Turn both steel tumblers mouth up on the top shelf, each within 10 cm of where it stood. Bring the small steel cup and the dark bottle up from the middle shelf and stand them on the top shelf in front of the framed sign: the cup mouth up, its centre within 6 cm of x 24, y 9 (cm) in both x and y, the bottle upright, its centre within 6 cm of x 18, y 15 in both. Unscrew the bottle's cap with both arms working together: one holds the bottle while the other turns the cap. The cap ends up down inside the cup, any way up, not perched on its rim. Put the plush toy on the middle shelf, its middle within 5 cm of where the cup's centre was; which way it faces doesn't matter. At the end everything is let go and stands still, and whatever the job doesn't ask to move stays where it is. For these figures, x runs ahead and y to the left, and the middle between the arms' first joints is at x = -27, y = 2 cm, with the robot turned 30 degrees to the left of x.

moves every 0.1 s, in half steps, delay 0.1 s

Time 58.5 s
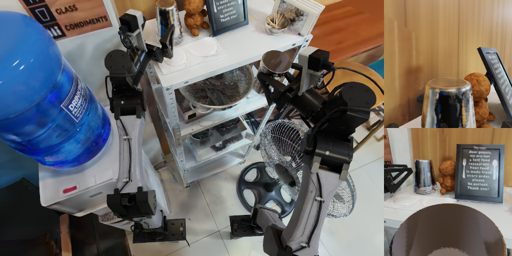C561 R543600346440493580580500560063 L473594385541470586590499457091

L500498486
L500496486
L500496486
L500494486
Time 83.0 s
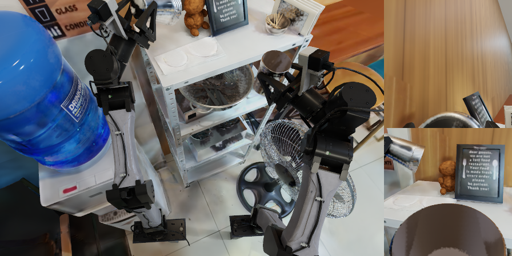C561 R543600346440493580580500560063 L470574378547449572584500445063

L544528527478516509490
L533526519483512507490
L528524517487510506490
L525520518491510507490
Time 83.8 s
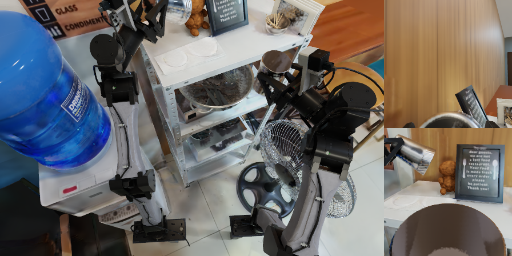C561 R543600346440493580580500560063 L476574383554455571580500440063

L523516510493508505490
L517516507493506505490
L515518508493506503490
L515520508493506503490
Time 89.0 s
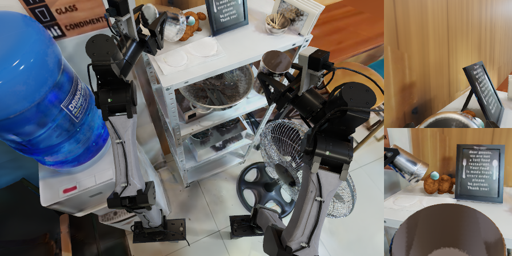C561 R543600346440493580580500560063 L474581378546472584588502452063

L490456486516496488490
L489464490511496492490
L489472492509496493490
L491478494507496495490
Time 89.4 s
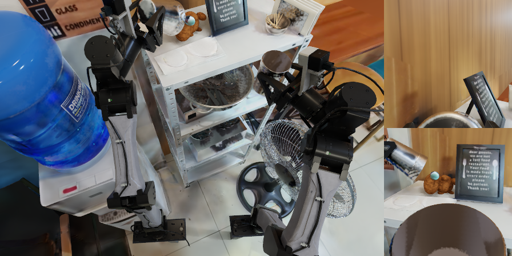C561 R543600346440493580580500560063 L473577377545466583588501453063

L490480496507496495490
L490482496505496497490
L492484497505496497490
L492490499
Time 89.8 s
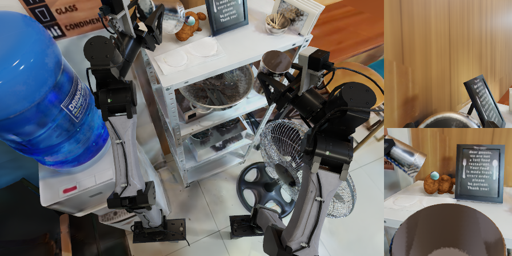C561 R543600346440493580580500560063 L473575376544464582588501453063

L495502507
L494508509
L498508510
L499508508
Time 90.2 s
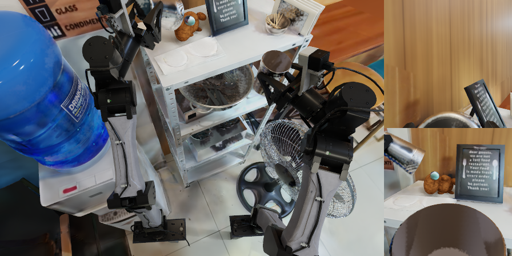C561 R543600346440493580580500560063 L472573375543462582589501454063

L499506504
hold
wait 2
L505480497512504500490
L507460493527506498490
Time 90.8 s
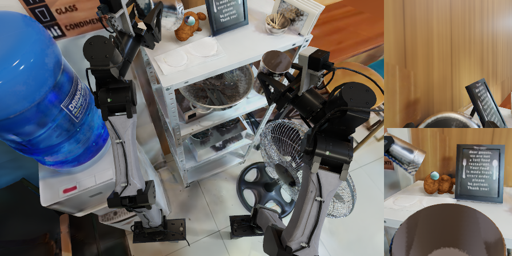C561 R543600346440493580580500560063 L472574376543462582589501454063

L509454506531512495490
L512458516532516491490
L512470524528520488490
L516478525526524488490
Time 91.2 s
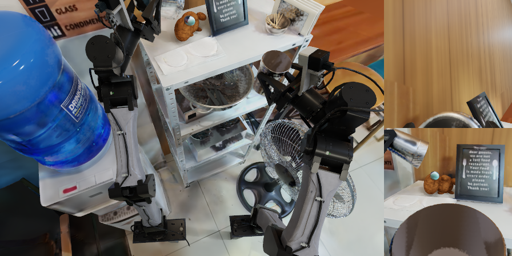C561 R543600346440493580580500560063 L472570379544451575587503451063

L523486524526528488490
L527490521526530488490
L533500519524530490490
L535508520522530489490
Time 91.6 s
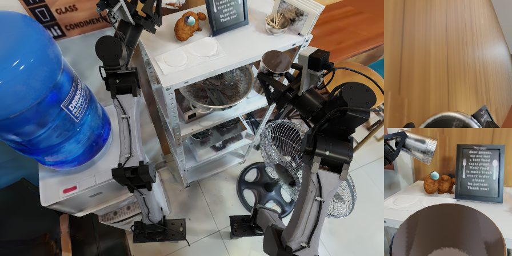C561 R543600346440493580580500560063 L472570388546440565583502444063

L535520522518528491490
L535528524513528492490
L531532523507524497490
L529530519500520500490
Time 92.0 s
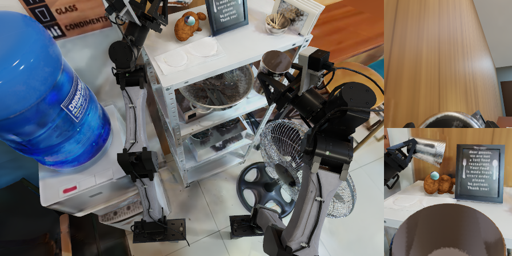C561 R543600346440493580580500560063 L475575394549432555576502435063

L528526515495516503490
L526522512495514505490
L524520512495512505490
L523526520491510509490
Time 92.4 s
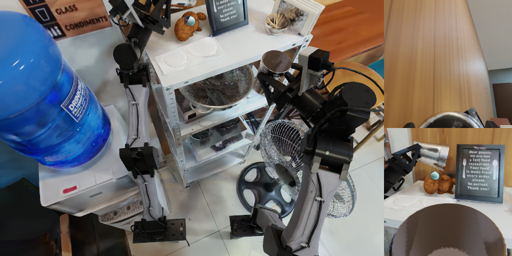C561 R543600346440493580580500560063 L477577396552432552572502430063

L523530522486508510490
L523528522484506510490
L523530524482504511490
L522534528480504511490
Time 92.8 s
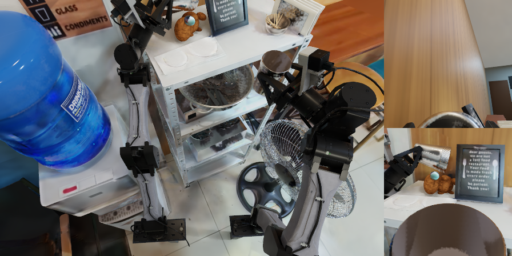C561 R543600346440493580580500560063 L478579396554433551570503429063

L523530524480502513490
L521526520484500514490
L520522515486500512490
L518518511488502510490
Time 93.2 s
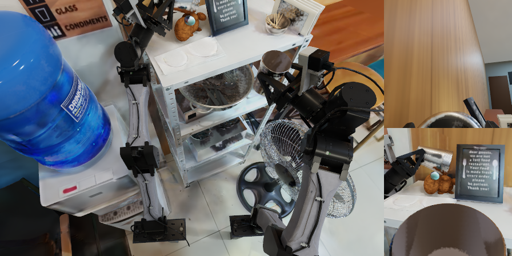C561 R543600346440493580580500560063 L479581398556437554570502429063

L519516507489502508490
L517514505491504509490
L517514505491504509490
L517512505491504507490
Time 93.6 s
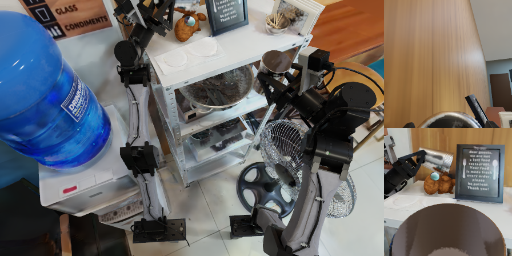C561 R543600346440493580580500560063 L479582399556438555571502429063

L514508502491504505490
L512506500493504505490
L511504498495504503490
L509502497
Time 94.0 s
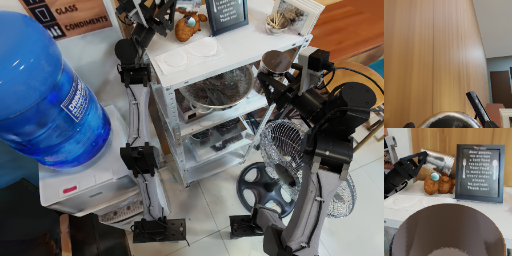C561 R543600346440493580580500560063 L480583400557440556571501429063

L504502499
L502504502
L499504504
L499504504
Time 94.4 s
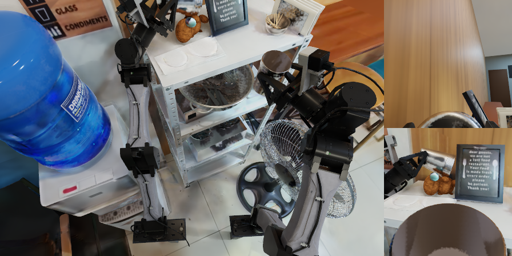C561 R543600346440493580580500560063 L481582399558441556570501429063

L499504504
L499502504
L499502504
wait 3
L499504504
L497504504
L497504504
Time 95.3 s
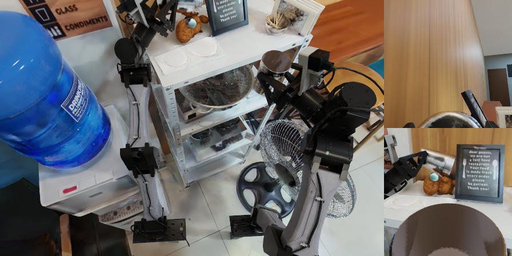C561 R543600346440493580580500560063 L481582399559442556570502428063

L497504504
L497504504
L491504494498494500490
L486504488496490501490
L481502477493486503490
L481494467497486508490
L477492466499484508490
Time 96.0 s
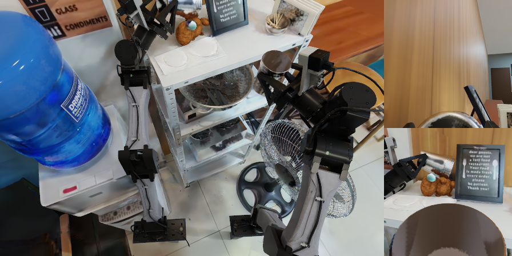C561 R543600346440493580580500560063 L480585399557443559571498430063

L474496472497484508490
L479498480497486506490
L474498484497486506490
L472500487497484506490
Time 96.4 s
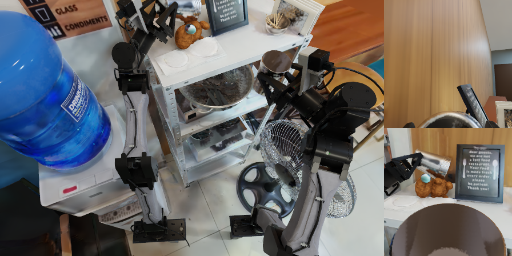C561 R543600346440493580580500560063 L480584394557446562574500432063

L470500487497484504490
L470498483497484504490
L472484473504484503490
L472468459510484504490
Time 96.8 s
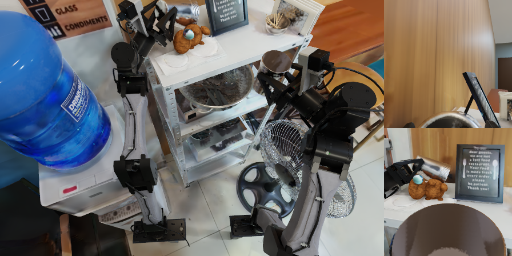C561 R543600346440493580580500560063 L479589396557452567575496434063

L475454452514486502490
L477448452518486503490
L478450458518488501490
L477456464516488501490
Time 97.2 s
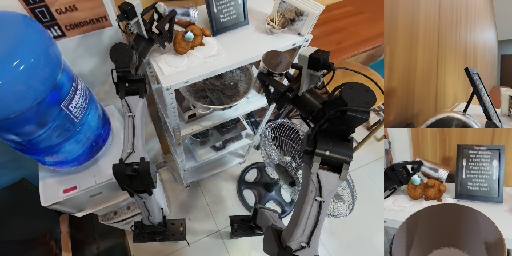C561 R543600346440493580580500560063 L479590395556454569576496435063

L477458466516488501490
L479458466516488501490
L481460469514490500490
L486466475512492500490
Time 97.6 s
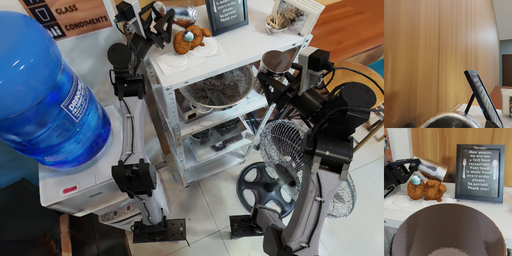C561 R543600346440493580580500560063 L477588393555453569577498437063

L490478486509494497490
L494490499507496497490
L495496503
L497500504
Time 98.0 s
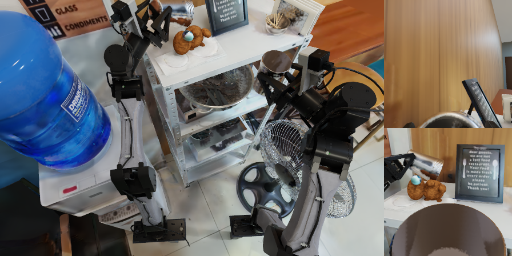C561 R543600346440493580580500560063 L476584390553450568579501439063

L499504506
L501506506
L501508508
L501508508
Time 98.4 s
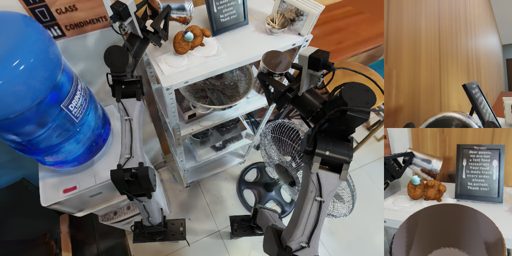C561 R543600346440493580580500560063 L476583389553449568580502439063

L501508508
L501508508
L501508508
L501508508
L501508508
L501508506
L501508508
L501508506
L499508506
L496494514492496499490
L491480517488492496490
L496446501495488493490
L498418477504484490490
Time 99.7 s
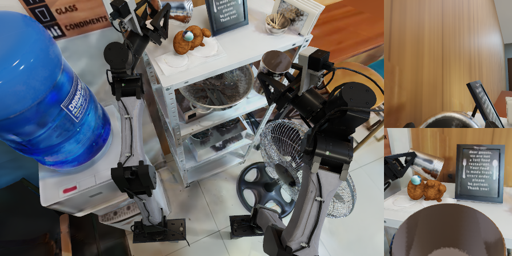C561 R543600346440493580580500560063 L475582392551450570580499440063

L518414452508484489490
L540422442508486489490
L560450441499488494490
L564454427494488499490
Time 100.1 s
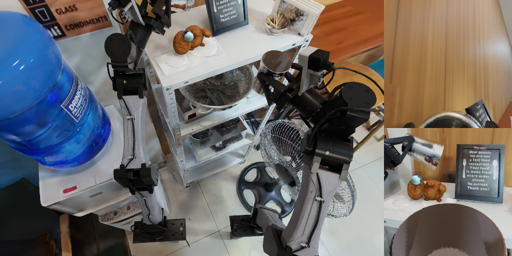C561 R543600346440493580580500560063 L479573389544446572583496445063

L541450421500488502490
L537446405499488506490
L540452399499488508490
L536460413497492508490
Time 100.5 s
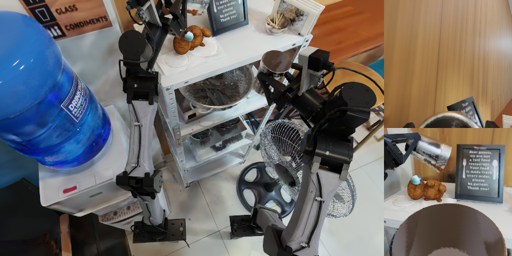C561 R543600346440493580580500560063 L488573385542451577585492448063

L545472408496494512490
L543484410492492515490
L537488419494494515490
L538502427489498518490
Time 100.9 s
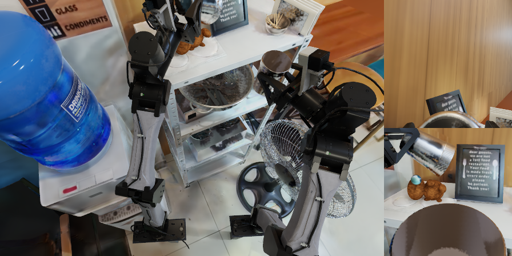C561 R543600346440493580580500560063 L497572376543458580586493450063

L532516440487498520490
L522514453489498517490
L517516456489500517490
L507512457492500515490
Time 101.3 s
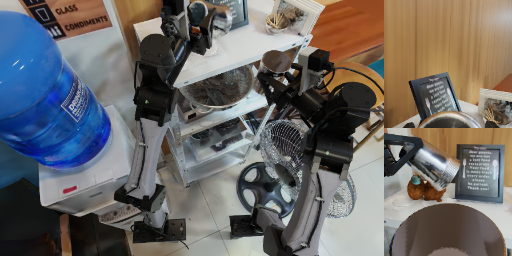C561 R543600346440493580580500560063 L503578373546470583587495450063

L505506454494502513490
L504500452496504512490
L501496454498504510490
L499492453501504508490
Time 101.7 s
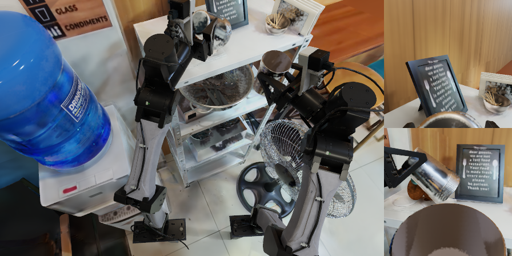C561 R543600346440493580580500560063 L505584374547480586587497451063

L499490453501504508490
L499484453503504507490
L499482455505504505490
L499480455508506503490
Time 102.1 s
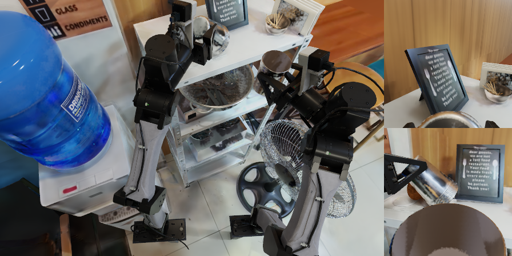C561 R543600346440493580580500560063 L505587374547486587588497452063

L497482453508506503490
L499482457508506503490
L502482464506506503490
L503482468506506503490
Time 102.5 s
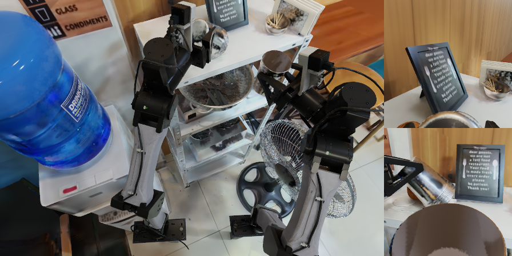C561 R543600346440493580580500560063 L504588372547486587588498452063

L503482470506506503490
L503482470506506503490
L503482468506506503490
L503482470506504503490
L502482472506504501490
L503484478506504501490
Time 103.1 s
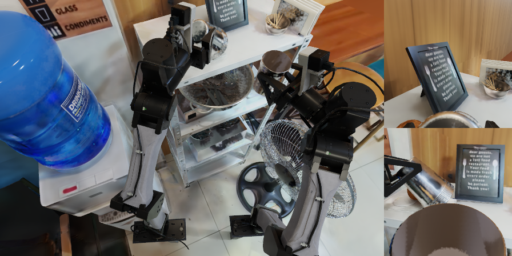C561 R543600346440493580580500560063 L504588370547487587588499452063

L503484484506504499490
L503490492
L504496501
L503498505
